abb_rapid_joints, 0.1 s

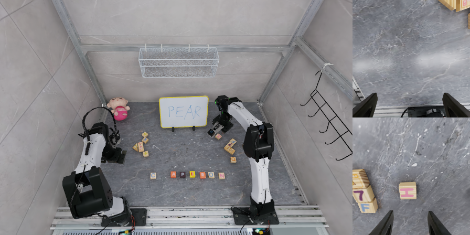R joints 13 131 116 -74 0 -118, 440 -206 64, 2 -1 -100, 76 65 1, 47. L joints 16 82 63 -71 -1 21, 228 374 107, -1 0 -100, -9 -100 0, 93. Camera -124 72 884, 63 -1 -77, -1 -100 1
T_ROB_R: MoveAbsJ [12.6,131.0,116.3,-73.9,0.5,-118.3], vmax, fine, tool0;
T_ROB_R: g_MoveTo 46.5;
T_ROB_L: MoveAbsJ [16.5,82.2,63.4,-71.0,-0.6,21.3], vmax, fine, tool0;
T_ROB_L: g_MoveTo 93.0;

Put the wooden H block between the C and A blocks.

T_ROB_R: MoveAbsJ [12.8,132.8,114.3,-72.0,-0.1,-117.6], vmax, fine, tool0;
T_ROB_R: g_MoveTo 47.6;
T_ROB_L: g_MoveTo 93.4;
